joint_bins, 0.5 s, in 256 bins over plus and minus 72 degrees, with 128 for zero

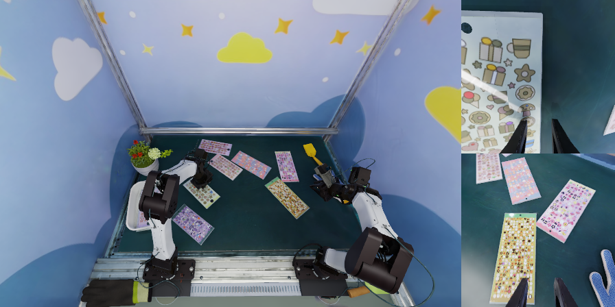R joints -26 73 49 -38 -41 -50, 304 -322 151, 61 44 -66, 58 -82 -1, 28. L joints -14 114 75 -40 7 -60, 385 183 22, 17 -18 -97, 69 -68 24, 27. Camera -123 65 893, 64 -1 -77, 0 -100 1

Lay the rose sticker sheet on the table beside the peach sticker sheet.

128 128 128 128 128 128 76 146 111 129 100 128 166 73
